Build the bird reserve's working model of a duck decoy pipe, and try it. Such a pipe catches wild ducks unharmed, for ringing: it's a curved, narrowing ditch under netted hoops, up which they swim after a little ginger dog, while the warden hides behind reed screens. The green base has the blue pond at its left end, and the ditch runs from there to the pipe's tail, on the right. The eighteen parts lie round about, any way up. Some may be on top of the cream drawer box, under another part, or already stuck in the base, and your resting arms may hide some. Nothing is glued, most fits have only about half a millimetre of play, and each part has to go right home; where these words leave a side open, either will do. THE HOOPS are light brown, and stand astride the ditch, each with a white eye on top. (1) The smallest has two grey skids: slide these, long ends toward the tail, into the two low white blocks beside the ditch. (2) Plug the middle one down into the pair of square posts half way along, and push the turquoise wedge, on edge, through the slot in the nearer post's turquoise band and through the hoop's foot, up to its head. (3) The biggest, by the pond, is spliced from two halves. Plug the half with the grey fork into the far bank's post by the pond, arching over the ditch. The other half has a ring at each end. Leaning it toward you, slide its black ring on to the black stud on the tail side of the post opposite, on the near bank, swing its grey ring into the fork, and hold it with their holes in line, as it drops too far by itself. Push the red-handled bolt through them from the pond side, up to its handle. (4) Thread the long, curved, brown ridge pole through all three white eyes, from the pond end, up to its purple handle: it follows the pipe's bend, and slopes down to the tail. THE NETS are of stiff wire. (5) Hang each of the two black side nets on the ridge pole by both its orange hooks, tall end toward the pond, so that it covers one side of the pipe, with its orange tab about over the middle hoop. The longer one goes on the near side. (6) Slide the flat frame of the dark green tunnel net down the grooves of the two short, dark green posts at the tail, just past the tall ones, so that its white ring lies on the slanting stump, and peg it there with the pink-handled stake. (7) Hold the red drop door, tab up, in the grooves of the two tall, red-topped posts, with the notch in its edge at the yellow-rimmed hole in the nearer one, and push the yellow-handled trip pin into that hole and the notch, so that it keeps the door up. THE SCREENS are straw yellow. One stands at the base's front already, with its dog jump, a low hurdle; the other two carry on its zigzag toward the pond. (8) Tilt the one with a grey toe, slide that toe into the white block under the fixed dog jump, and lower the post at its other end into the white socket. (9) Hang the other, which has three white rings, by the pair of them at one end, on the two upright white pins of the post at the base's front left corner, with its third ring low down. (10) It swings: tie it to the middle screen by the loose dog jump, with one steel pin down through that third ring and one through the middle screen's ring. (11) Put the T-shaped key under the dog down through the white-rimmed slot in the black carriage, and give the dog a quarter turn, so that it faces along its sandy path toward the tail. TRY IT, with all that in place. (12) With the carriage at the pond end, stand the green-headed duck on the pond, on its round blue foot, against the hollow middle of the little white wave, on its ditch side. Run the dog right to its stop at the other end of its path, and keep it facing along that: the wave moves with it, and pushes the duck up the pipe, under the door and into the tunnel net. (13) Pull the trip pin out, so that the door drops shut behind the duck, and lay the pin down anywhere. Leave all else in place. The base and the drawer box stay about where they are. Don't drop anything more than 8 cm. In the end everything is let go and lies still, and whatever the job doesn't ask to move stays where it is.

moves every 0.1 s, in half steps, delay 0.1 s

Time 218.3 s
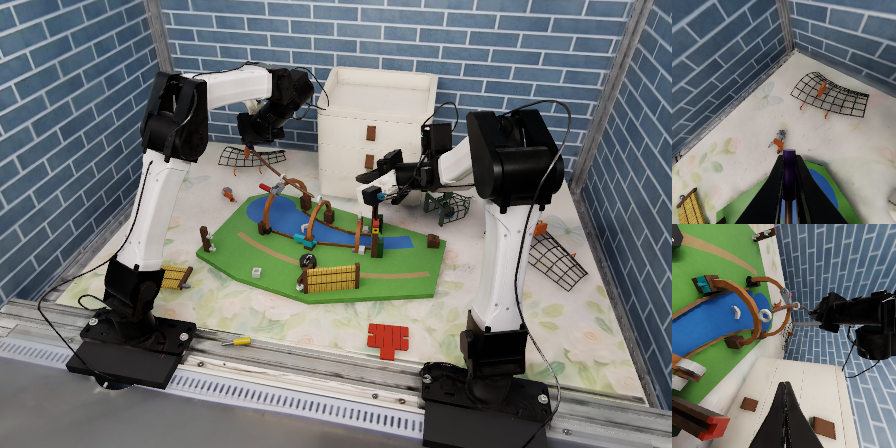C538 R512638466416530545477405520000 L444636507445563554580522556012

L497508503
L497508501
L500508500
L500508500
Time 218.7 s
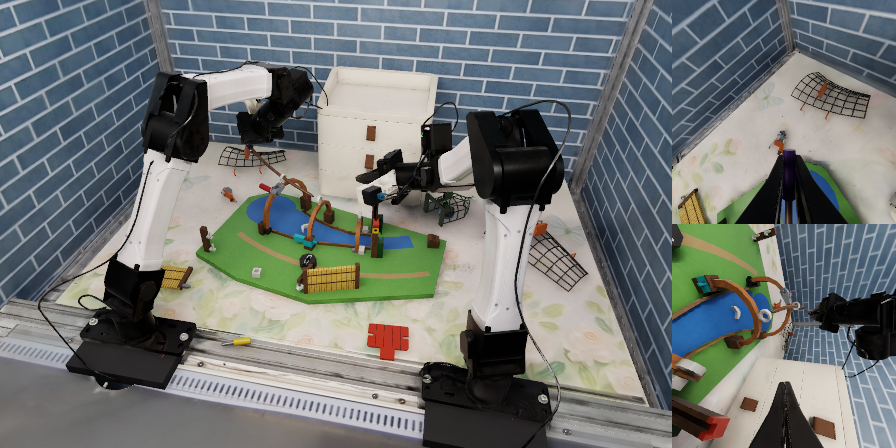C538 R512638466416530545477405520000 L443636507444563553579523556013

L500506500
L500506500
L500506500
L500506500
L500506500
L500504500
L500504500
L500504500
L500504500
L500504500
L500504500
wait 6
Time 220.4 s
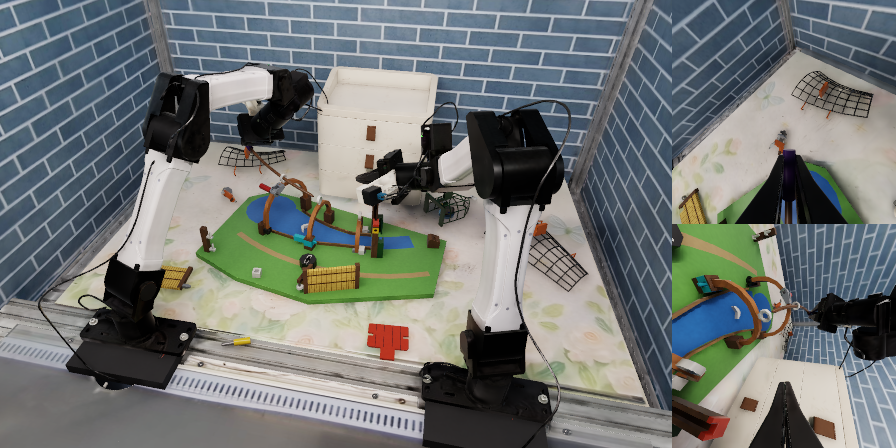C538 R512638466416530545477405520000 L443637507443563553579523556012

hold
L502498496502498501490
L505496493503498503490
L504496491504496506490
L502496490503496508490
L505498489504496506490
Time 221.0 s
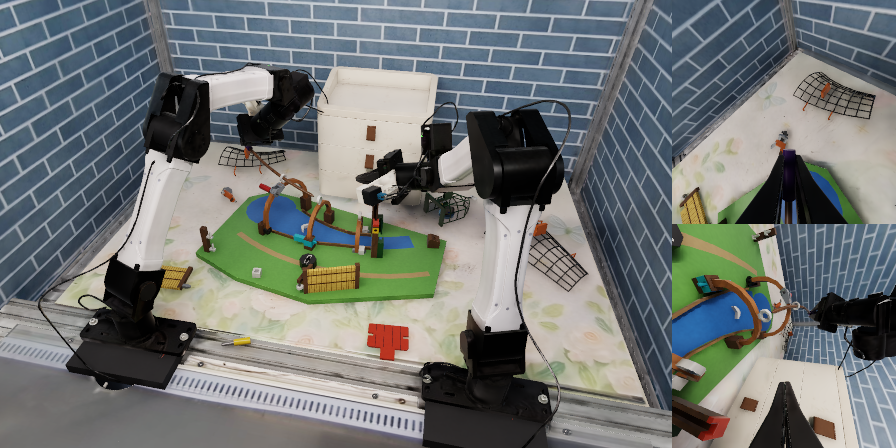C538 R512638466416530545477405520000 L443636507441561553578524558012

L510502487501496503490
L511504485501496503490
L513506484500496500490
L514506482500494500490
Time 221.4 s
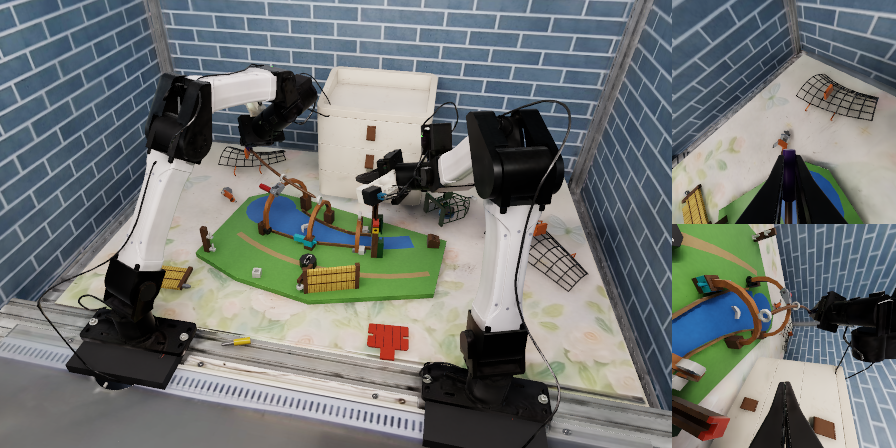C538 R512638466416530545477405520000 L443636505439560552576525560012

L514506482
L515506480500494500490
L516506479
L514506482501496498490
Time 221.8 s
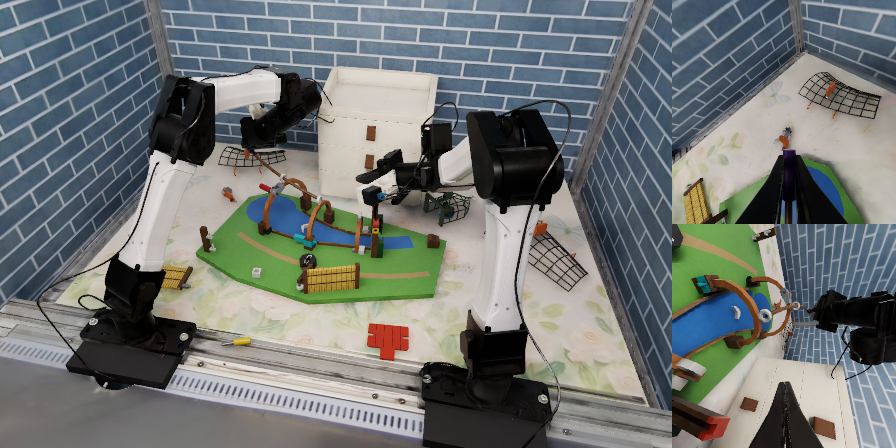C538 R512638466416530545477405520000 L444636503437559551574525562012

L514506482501496498490
L514506482501494498490
L512506483
L514506482
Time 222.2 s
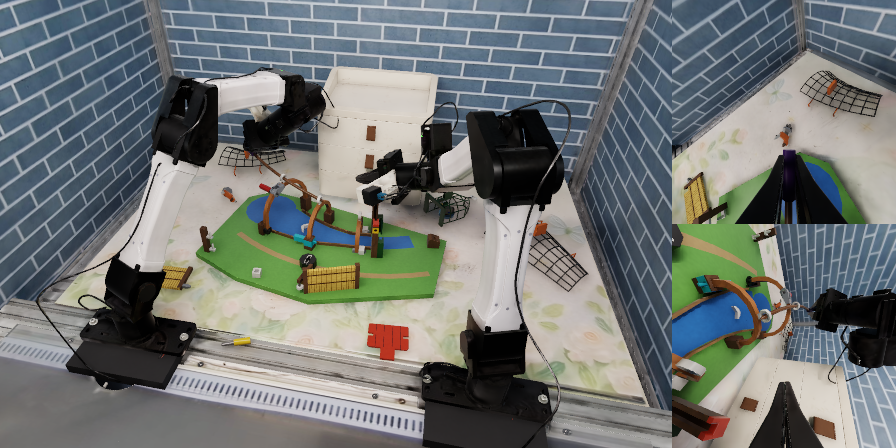C538 R512638466416530545477405520000 L446637501436558550573524564012

L514506482499494497490
L513506484
L514506482499494497490
L515508480499494497490
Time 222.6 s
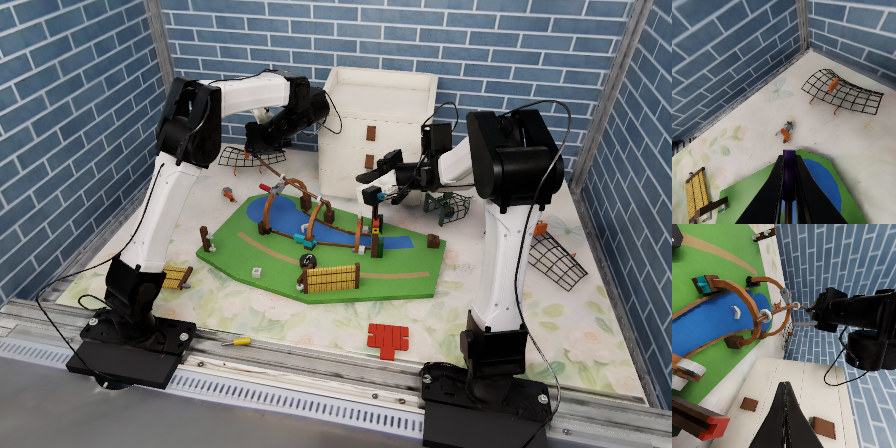C538 R512638466416530545477405520000 L446637499435558549571524566012

L514506482500494496490
L517508481500496496490
L515508480500494496490
L514508482500496496490
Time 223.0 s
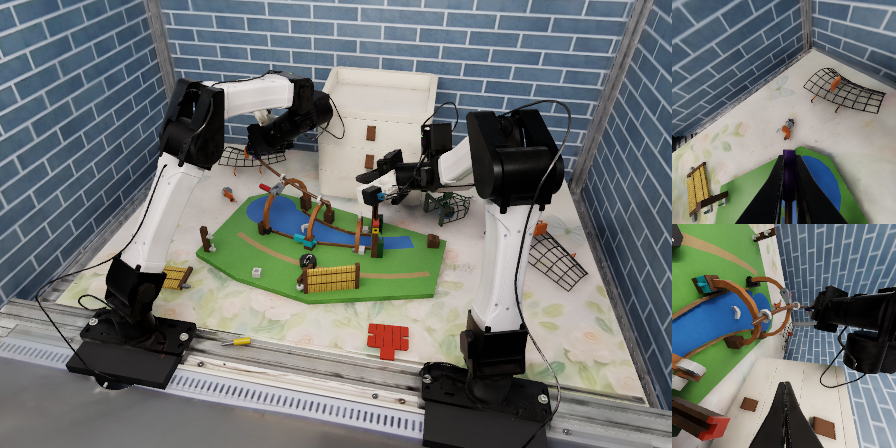C538 R512638466416530545477405520000 L447637497434557548570524568012

L517508481500494496490
L517510481500494496490
L516508483500494496490
L517510481500494496490
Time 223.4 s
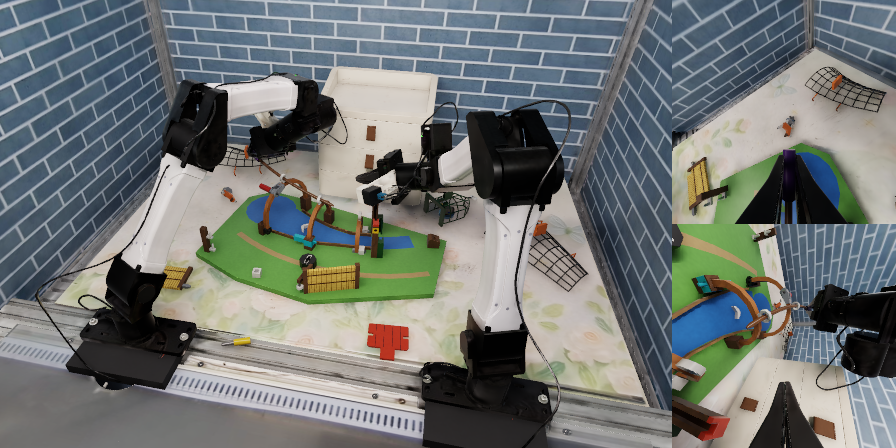C538 R512638466416530545477405520000 L449637495432556548568523570012

L517510481500494496490
L516510483498494495490
L517510481498494495490
L517510481498494495490
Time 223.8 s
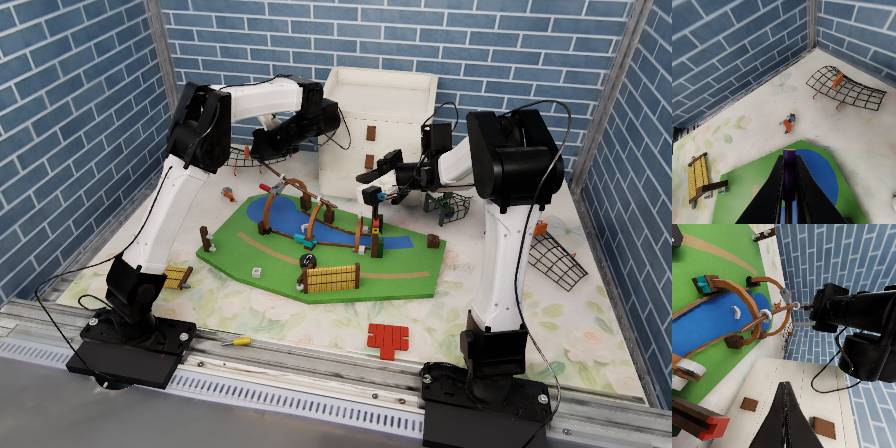C538 R512638466416530545477405520000 L450638494431556547567523571012

L517510481498494495490
L517512481498494495490
L518512479498494495490
L517510481498494495490
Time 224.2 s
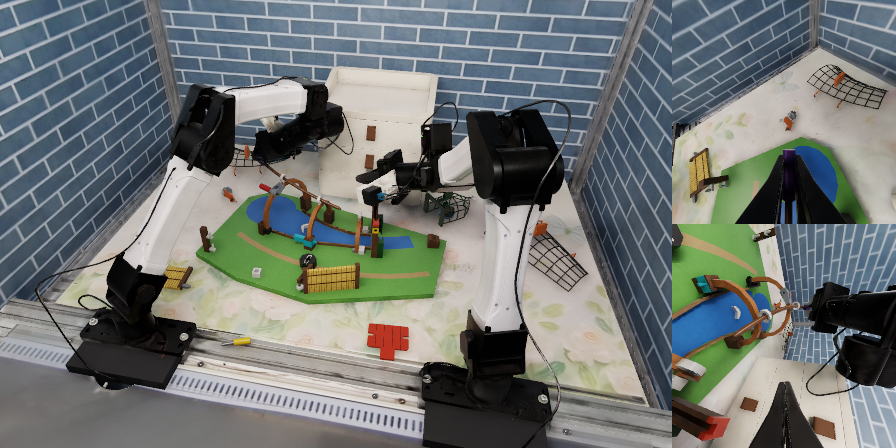C538 R512638466416530545477405520000 L451638492430555546565522573012

L517512481499494493490
L518512479499494493490
L517512481500494491490
L520512480500494491490
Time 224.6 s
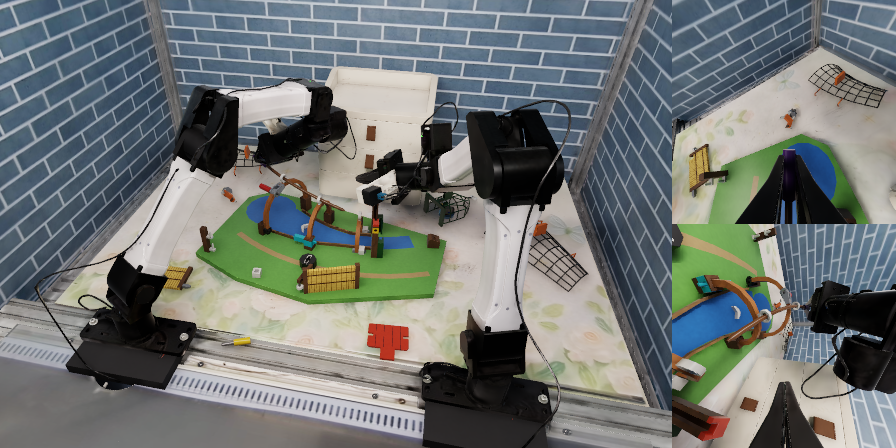C538 R512638466416530545477405520000 L453638490430555546564520574012

L520514478497494492490
L520514480497494492490
L520514478498496490490
L520514478498496490490
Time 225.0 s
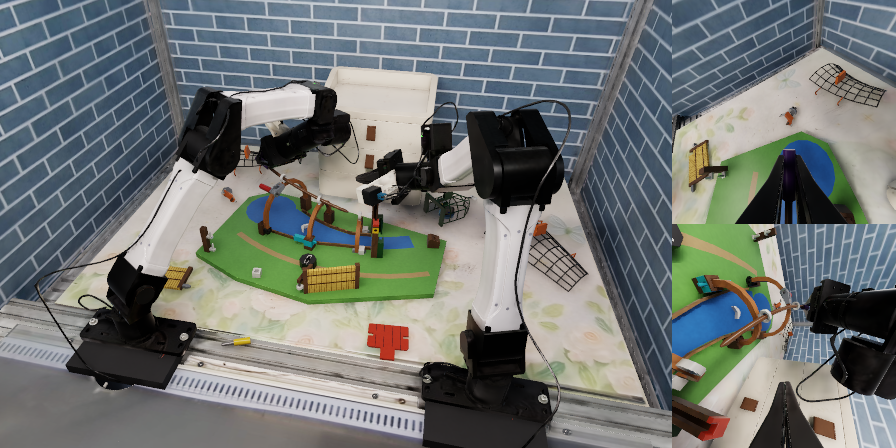C538 R512638466416530545477405520000 L454638489429554545563519575012

L521516476498496488490
L523516477498496488490
L523516477498496488490
L524516475497498488490
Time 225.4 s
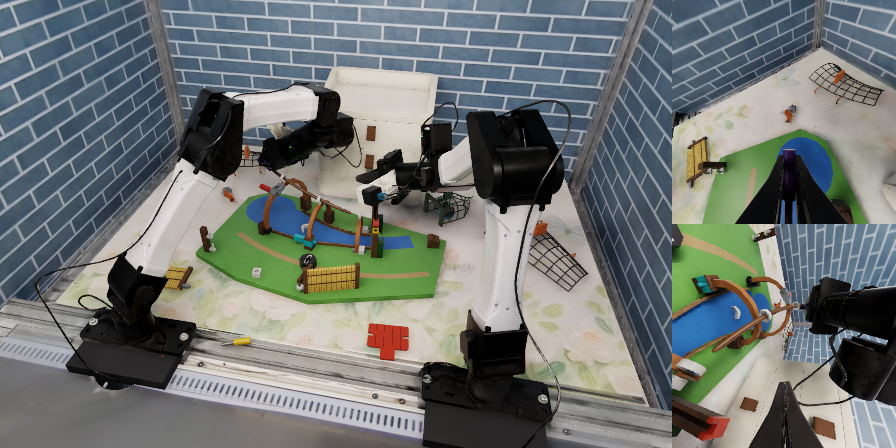C538 R512638466416530545477405520000 L456639488429554546562517576012

L525518474497498488490
L525518472497496486490
L522520475496496485490
L525520474494496484490
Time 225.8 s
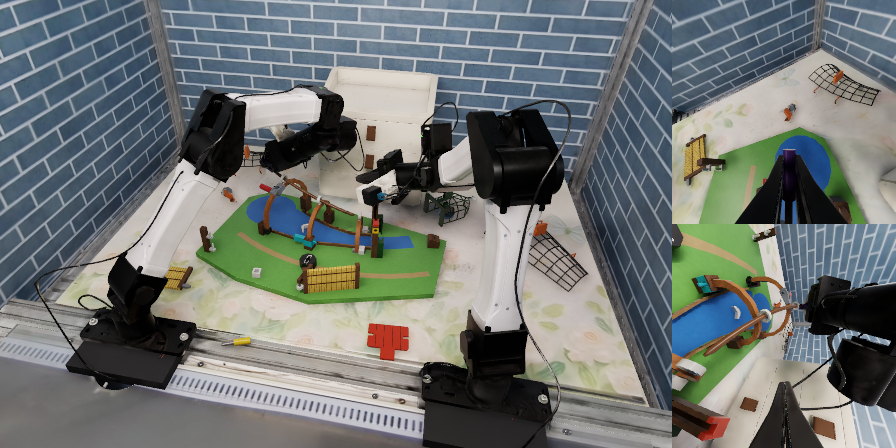C538 R512638466416530545477405520000 L457639486429553547562515577012

L525522472494496484490
L528522471491496485490
L525520474491496485490
L521520476490498487490
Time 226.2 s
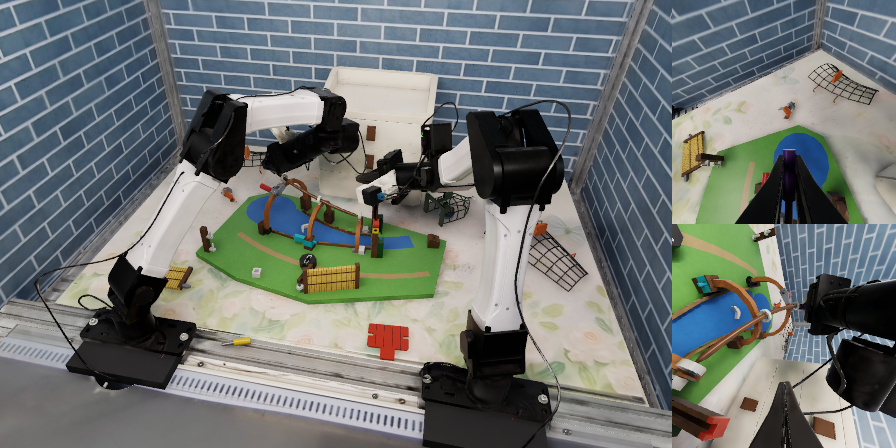C538 R512638466416530545477405520000 L458639485429553547562513578012

L520520478490498487490
L520520480490498487490
L520520480490498487490
L520520480488498486490
L517518481490498489490
L517516481490500489490
L512514488492500492490
L506510492493500495490
L503510493493500495490
L499508497494500498490
L496506500496502498490
L491506505
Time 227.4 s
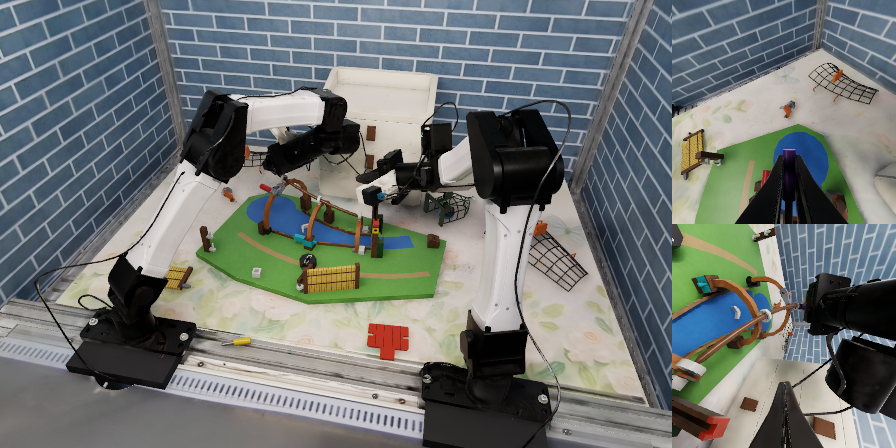C538 R512638466416530545477405520000 L458639485430553547562513578012

L488504508494504499490
L488504508494504499490
L489504506
L489504506
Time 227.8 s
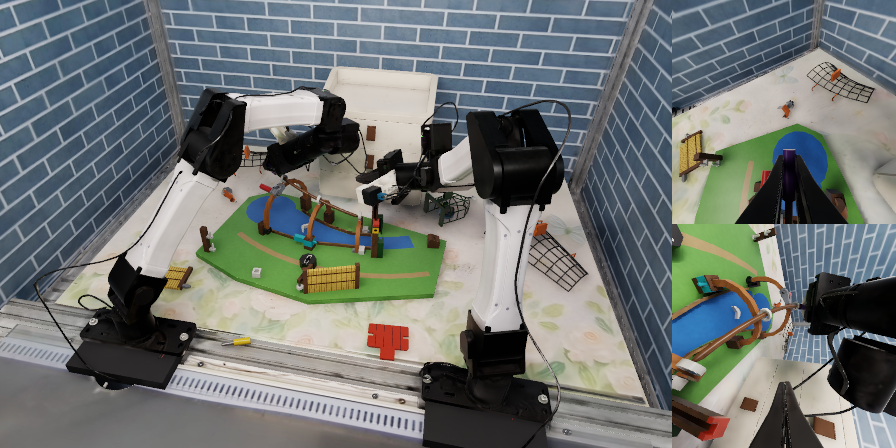C538 R512638466416530545477405520000 L458639485431554549563512577013

L487504505
L487504505
L487504505
L487504505
